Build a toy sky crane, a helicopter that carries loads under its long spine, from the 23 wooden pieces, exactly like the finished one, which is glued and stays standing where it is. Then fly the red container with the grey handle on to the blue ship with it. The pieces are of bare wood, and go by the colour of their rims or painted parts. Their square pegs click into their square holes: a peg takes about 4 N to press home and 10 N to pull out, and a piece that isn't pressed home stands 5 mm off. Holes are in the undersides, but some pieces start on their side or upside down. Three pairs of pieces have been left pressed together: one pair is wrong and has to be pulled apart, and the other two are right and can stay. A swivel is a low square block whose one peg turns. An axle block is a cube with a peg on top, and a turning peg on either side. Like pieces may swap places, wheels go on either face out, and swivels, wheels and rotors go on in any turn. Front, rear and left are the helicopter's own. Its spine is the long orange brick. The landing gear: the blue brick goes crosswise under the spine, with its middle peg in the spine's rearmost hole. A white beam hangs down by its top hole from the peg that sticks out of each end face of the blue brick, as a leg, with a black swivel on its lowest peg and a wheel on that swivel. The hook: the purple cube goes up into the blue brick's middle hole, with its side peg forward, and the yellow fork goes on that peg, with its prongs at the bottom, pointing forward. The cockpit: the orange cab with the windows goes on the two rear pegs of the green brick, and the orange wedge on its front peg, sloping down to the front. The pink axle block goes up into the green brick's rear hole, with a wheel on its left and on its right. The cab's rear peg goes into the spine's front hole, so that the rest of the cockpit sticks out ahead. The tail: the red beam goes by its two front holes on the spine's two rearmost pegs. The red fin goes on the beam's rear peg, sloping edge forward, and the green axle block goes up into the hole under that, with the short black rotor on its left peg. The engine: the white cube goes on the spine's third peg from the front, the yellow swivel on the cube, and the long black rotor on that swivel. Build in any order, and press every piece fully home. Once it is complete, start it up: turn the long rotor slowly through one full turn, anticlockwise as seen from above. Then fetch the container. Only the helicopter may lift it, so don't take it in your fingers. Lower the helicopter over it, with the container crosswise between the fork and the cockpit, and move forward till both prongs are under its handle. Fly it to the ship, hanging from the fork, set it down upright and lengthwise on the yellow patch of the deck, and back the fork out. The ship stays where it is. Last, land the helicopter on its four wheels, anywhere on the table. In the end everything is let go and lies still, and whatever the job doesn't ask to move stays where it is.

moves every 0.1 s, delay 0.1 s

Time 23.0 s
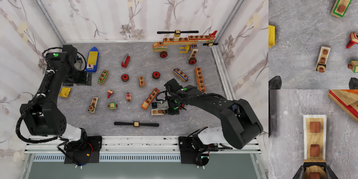C563 R538716324472596501493497600030 L425683351499599511600501502096

R504510493498499492490
R504510493502500493490
R505509493500500496490
R505509494498500498490
R502504496497500500490
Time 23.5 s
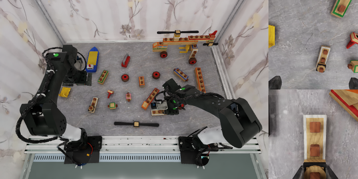C563 R538716324475597501492496600030 L425683351499599511600501502096

R498499499498500502490
R495496499499500503490
R494493501500499503490
R494494500500499503490
R494494500500499503490
R494494500500500503490
R494494501500500503490
R494494501499500503490
R494494501500500503490
R495494501
R496495501
R498496502
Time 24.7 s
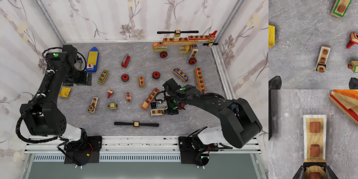C563 R537716324473596501491496600030 L425683351499599511600501502096

R499498501
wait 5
R500503500
R500506501
R500506501500500500520
R500506501500500500520
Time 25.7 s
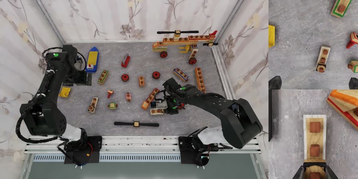C563 R536715325472596502491496600031 L425683351499599511600501502096

R500506499500500500518
R501506499
R501506498
R502507497
R506494496
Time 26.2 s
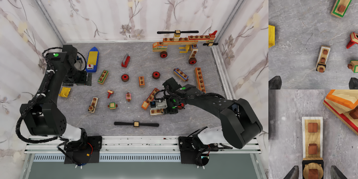C563 R536715326471596503491494599049 L425683351499599511600501502096

R510480497
R513464497499499499529
R513449501501499500529
R515447514501501500515
R520454522498503499500
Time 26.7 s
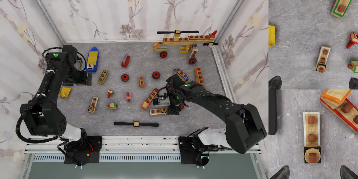C563 R539703328471596505494493600077 L425683351499599511600501502096

R521474530496505498500
R518492531495504497500
R515503531495503497500
R509502522498501498500
R510500527500502499500
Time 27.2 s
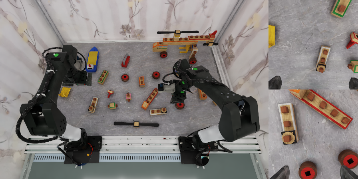C563 R546699341473596504504497600077 L425683351499599511600501502096

R513501531501503500500
R516504540501505499500
R513503530501503499500
R512503527502502500500
R513502525502502500500
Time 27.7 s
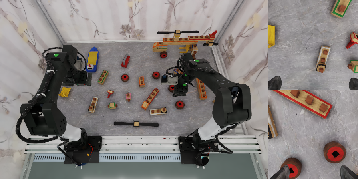C563 R553702353474597504513499599077 L425683351499599511600501502096

R514503526501502499500
R513503525501502499500
R510502520
R506499514
R503501510502499499500
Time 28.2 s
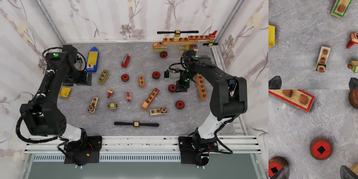C563 R557705360475597505517499599077 L425683351499599511600501502096

R501503508
R501505507
R501508506500500499500
R501509505
R502510504
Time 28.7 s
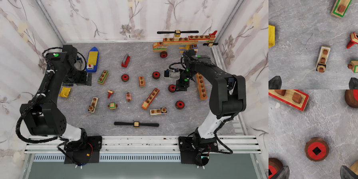C563 R557707362474596506517498598077 L425683351499599511600501502096

R502508503
R502505501
R502503500
R502503499
R502503498
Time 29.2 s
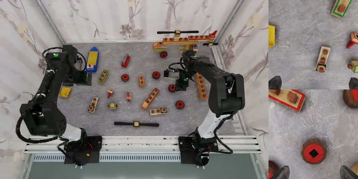C563 R557708363474596507517497598077 L425683351499599511600501502096

R502503498
R502502498
R502502498
R502501499
R502500500
R502501499
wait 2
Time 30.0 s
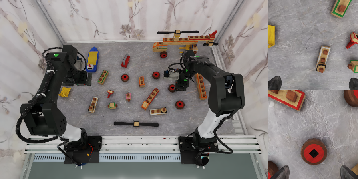C563 R557709363475597507517498598077 L425683351499599511600501502096

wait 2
R498508499
R495516499
R495516500
R495517502
R493513505
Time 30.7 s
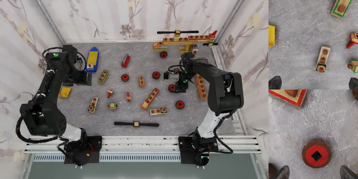C563 R558713362476597504517500598077 L425683351499599511600501502096

R492513505
R492510504
R493509503
R494508503
R493510502
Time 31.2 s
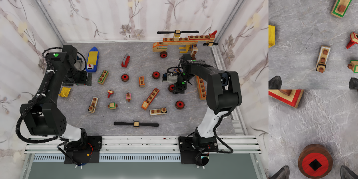C563 R557717363476597506517499599077 L425683351499599511600501502096

R493511502
R493509501
R494505502
R495502502
R495501501
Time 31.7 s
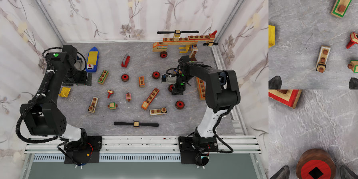C563 R556720363476597505517499599077 L425683351499599511600501502096

R495501501
R496501500
R497501500
R498501500
hold
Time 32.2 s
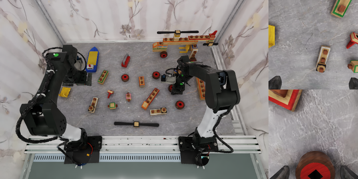C563 R555720363475597506517498598077 L425683351499599511600501502096

hold
hold
hold
hold
R500500500500500500460
R501500500500500500460
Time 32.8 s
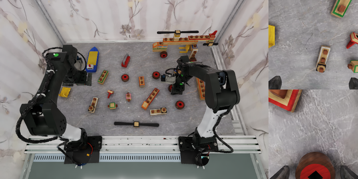C563 R555720363475597506518498598068 L425683351499599511600501502096

R501500500500500500460
R500500500500500500460
R501500500500500500460
R501500500500500500460
R501487499
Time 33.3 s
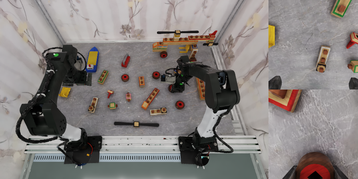C563 R555720363475597506518498598051 L425683351499599511600501502096

R500474499
R491465491497503498490
R480458485496507496490
R473458476495511494490
R472463470493514492490
R479470470493516492490
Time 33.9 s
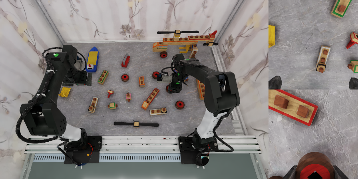C563 R548713358480598500521504598051 L425683351499599511600501502096

R483472470494518490490
R484472468495519489490
R485470470497518490490
R486470469499518489490
R489472468500519488490
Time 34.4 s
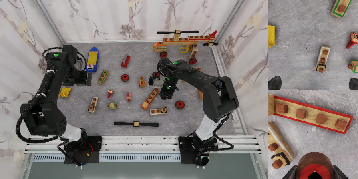C563 R539707344492599492537511592051 L425683351499599511600501502096

R492474469500518489490
R495482473502517490490
R498489479503515491490
R499494483504513493490
R502497484503511493490
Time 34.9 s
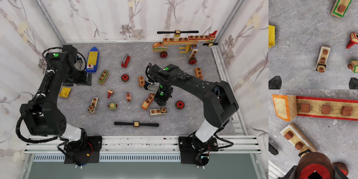C563 R533704333504599490552506585051 L425683351499599511600501502096

R504496489503509495490
R504496494503506498490
R505497496503504499490
R506499496503503500490
R503500497503502500490
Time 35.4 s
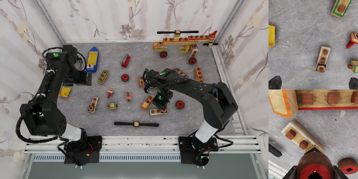C563 R534706329510599489559503580051 L425683351499599511600501502096

R502500498504501501490
R501499499504501501490
R501497500504500502490
R500494502504500502490
R499492502504500502490
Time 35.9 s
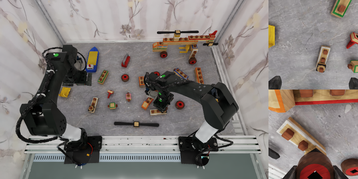C563 R536709327511599489561502580051 L425683351499599511600501502096

R499492502504500502490
R499492502503500502490
R500492502503500502490
R500493501
R500496501
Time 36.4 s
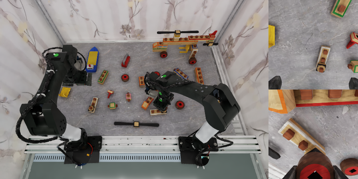C563 R535707327509599492561501580051 L425683351499599511600501502096

hold
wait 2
R501503499
R501505498
R502507498
R501507499
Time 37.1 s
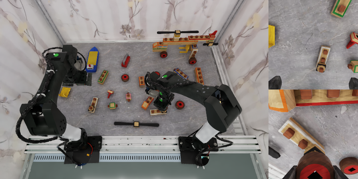C563 R536707327509599492561501580051 L425683351499599511600501502096

R500507500
R500507500
R499505501
R499503501
R498501502
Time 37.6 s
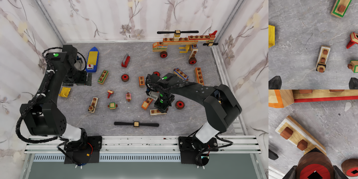C563 R536709326510599492561501579051 L425683351499599511600501502096

R499501502
R499501501
R499501501
hold
hold
hold
